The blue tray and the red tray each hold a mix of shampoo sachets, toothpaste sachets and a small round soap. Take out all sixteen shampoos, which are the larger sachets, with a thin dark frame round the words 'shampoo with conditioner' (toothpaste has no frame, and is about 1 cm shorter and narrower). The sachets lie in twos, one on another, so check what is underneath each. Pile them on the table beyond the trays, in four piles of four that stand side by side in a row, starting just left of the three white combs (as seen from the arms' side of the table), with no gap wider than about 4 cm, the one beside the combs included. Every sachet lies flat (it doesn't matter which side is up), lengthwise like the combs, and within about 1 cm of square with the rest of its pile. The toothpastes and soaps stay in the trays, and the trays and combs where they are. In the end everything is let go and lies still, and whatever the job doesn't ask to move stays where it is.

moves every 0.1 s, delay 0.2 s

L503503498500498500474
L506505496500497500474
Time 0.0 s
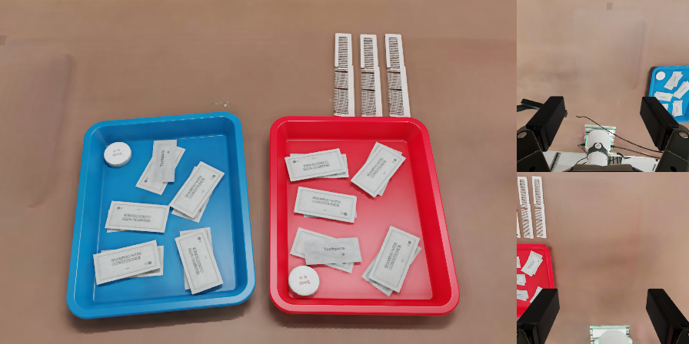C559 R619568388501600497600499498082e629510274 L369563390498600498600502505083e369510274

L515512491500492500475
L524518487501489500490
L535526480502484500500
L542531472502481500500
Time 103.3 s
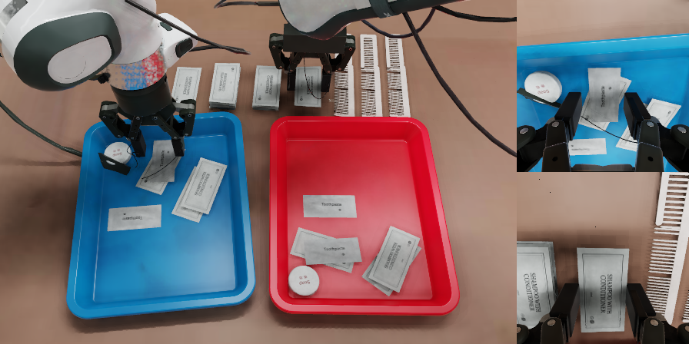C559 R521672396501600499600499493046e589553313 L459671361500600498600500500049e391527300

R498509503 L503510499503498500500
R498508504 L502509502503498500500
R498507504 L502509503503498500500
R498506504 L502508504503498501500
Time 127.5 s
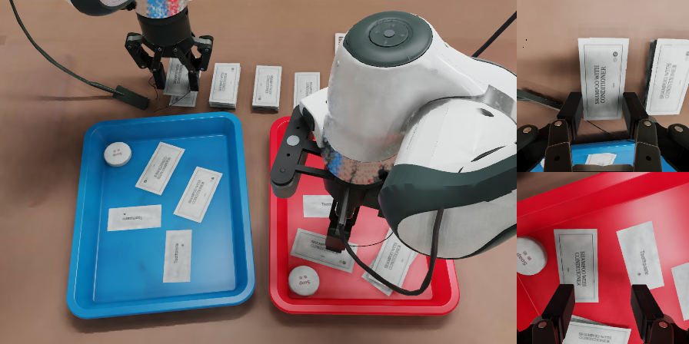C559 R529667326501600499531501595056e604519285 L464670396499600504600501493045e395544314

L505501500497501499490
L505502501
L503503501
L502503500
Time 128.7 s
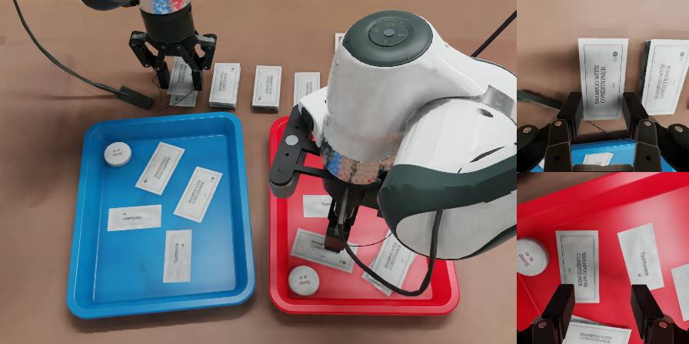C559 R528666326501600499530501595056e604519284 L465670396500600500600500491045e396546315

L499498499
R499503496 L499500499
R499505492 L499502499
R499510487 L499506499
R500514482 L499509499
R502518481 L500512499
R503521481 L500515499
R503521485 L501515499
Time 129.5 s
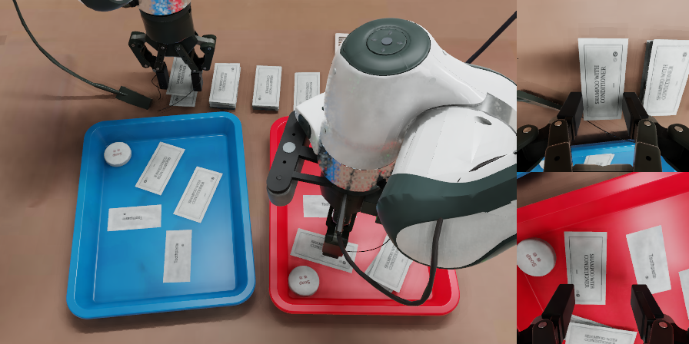C559 R527667324500600499529501596056e604519284 L465670396500600500600500491045e396546315

R503520489 L502514500
R502517494 L503512501
R502515497 L503510502
R502512498 L503508502
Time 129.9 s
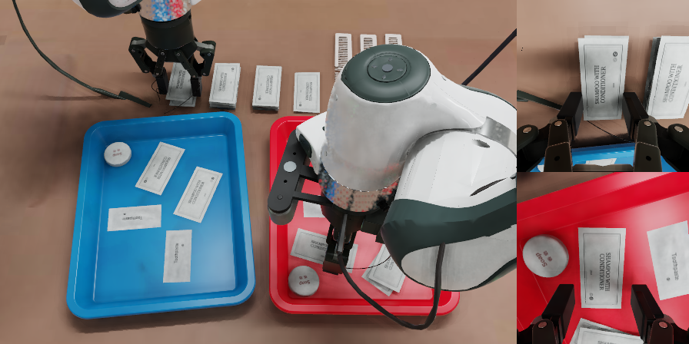C559 R527671319500600498529502596056e602519284 L464673396499600500600501491045e397547316

R502511498 L503507503
R502510498 L502506503
R502509498 L502506503
R502509498 L503506503
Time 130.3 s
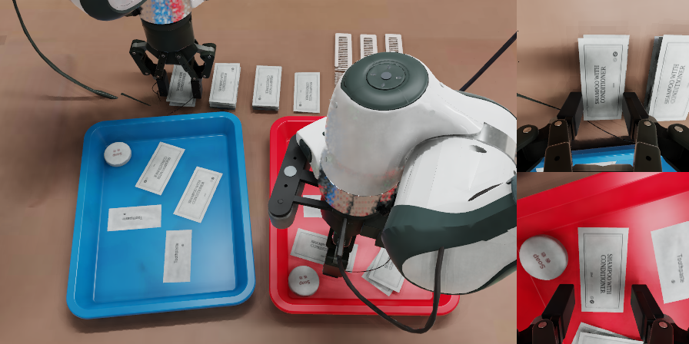C559 R528673319500600498529502596056e601520285 L464674395499600499600501491045e397548316

R502509498 L502506502
R501508498 L501504501
R501507498 L500502501
R501505498
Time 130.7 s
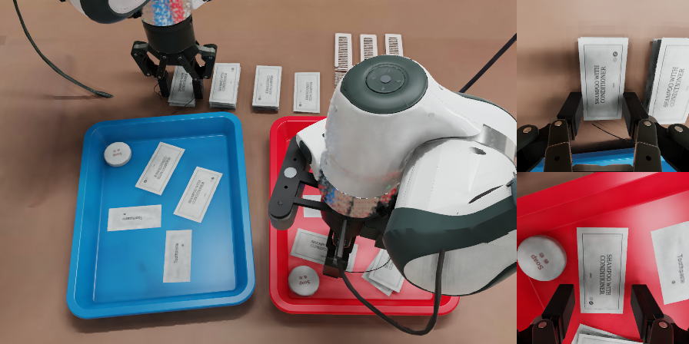C559 R528673319500600498529501596056e601521286 L465675396500600500600500491045e397548316

R501502499
hold
hold
R501498501
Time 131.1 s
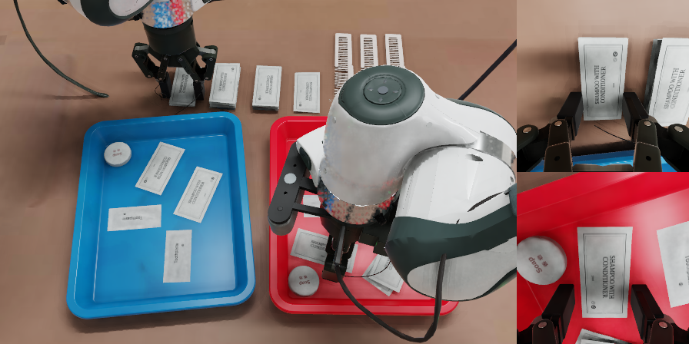C559 R528675318501600499530501595056e600522287 L465676396501600500600499492045e397549316

R501498501
R501498501
R501498501
hold
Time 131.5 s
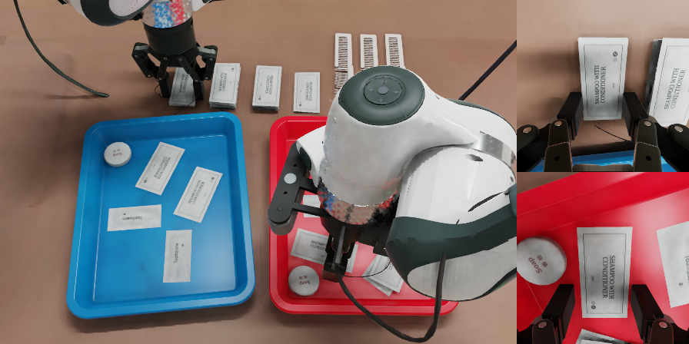C559 R528675318501600499530501595056e600522287 L465676396500600500600500491045e397549316

hold
hold
R501498501501500500481 L500499500500500500514
R501498501501500500481 L500499500500500500511
R501498500500500500481 L500499499500500500511
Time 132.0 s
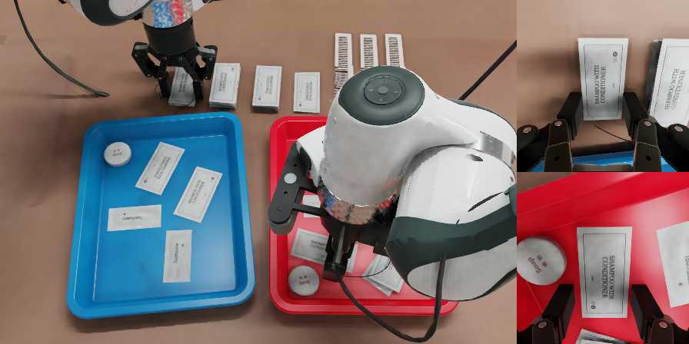C559 R528675318501600499530501595055e600522287 L465676396500600501600500491045e397549316

R501500498500500500490
R501501497500500500490
R500500498500500500491
hold
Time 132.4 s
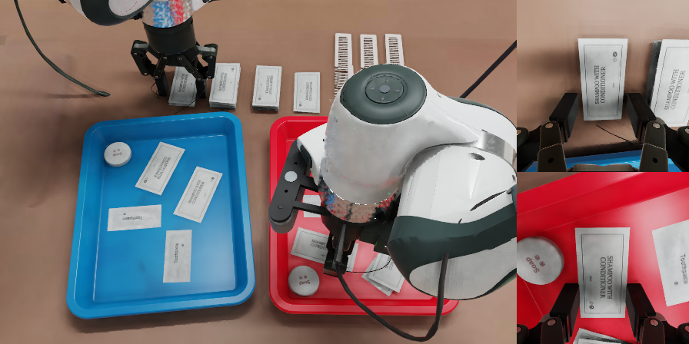C559 R528675319501600499530500595046e600521286 L465676396500600501600500491056e397549316

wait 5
R500494500 L499496499
R500489500 L499491499
R500479502500501500490 L499482498
R501471502499502500490 L498474497
R502468513498509499490 L495471486499502501500
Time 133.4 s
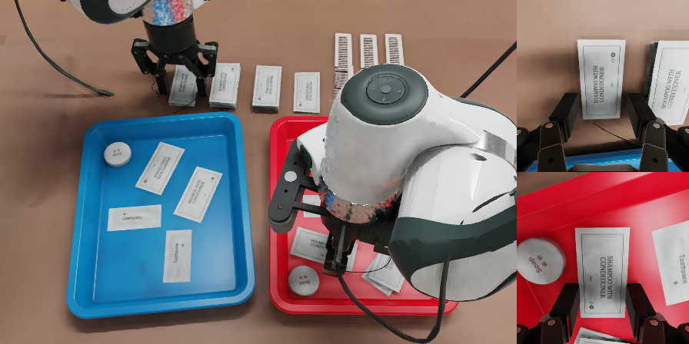C559 R527674319500600500530500595046e601521285 L466674397501600501600499491056e397548316

R503468525498514499490 L493471476499505501500
R501477546498523499490 L489479459498509500500
R497487563497532499490 L486487446498512500500
R493497579496540499490 L483494437499515500500
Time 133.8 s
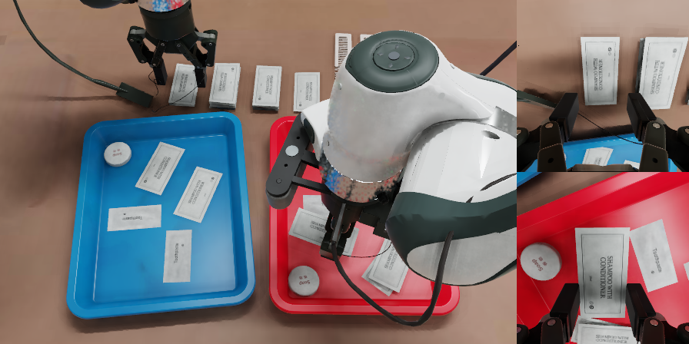C559 R527665323499600502540498592046e604518282 L466667395500600502599500489056e395543313

R488505589495545500490 L481498432499517500500
R484512595495548500490 L481503436500517500500
R481517598494550501490 L481505442500516500500
R480520596494549501490 L484506459500512499500
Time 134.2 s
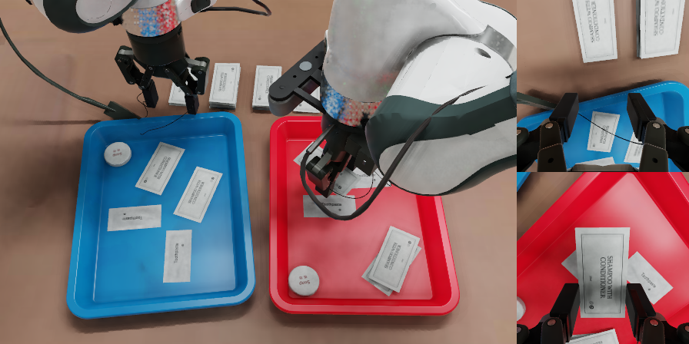C559 R528659342500600504568497573046e605519285 L463665380500600500598500479056e392534307

R479521593494547501490 L488507474501509499500
R480524582495542500490 L492504489501506499500
R480527573495537500490 L496501498501504499500
R482528553495528500490 L498499502500503499500
